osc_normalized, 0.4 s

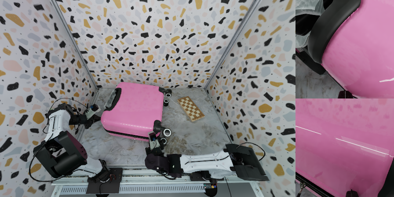R 174 39 165, 90 32 -28, 34 -94 3, 0. L 293 369 177, 42 -61 -68, -83 -55 -2, 0. Camera -58 62 802, 64 -2 -77, -1 -100 1

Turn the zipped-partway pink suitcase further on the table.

[0.176, -0.298, 0.003, 0.001, 0.001, -0.068, 1.00, -0.096, -0.247, 0.007, 0.002, -0.005, -0.066, 1.00]
